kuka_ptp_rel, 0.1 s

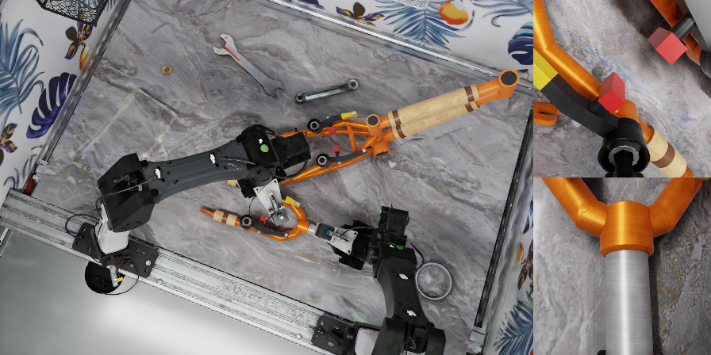R joints 9 80 31 -27 -35 -79, 212 -176 20, 10 60 -80, 99 -1 12, 26. L joints -47 113 94 -70 0 87, 256 31 92, -1 0 -100, -72 70 0, 11. Camera 15 -73 1181, 23 8 -97, 35 -94 0

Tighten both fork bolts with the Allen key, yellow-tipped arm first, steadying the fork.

R: PTP_REL {A1 -0.17, A2 0.08, A3 -0.14, A4 -0.32, A5 -0.11, A6 -0.51}
R: GRIP(19.1)
L: PTP_REL {A1 -0.02, A2 -0.05, A3 -0.09, A4 0.10, A5 0.01, A6 3.58}
L: GRIP(0.0)
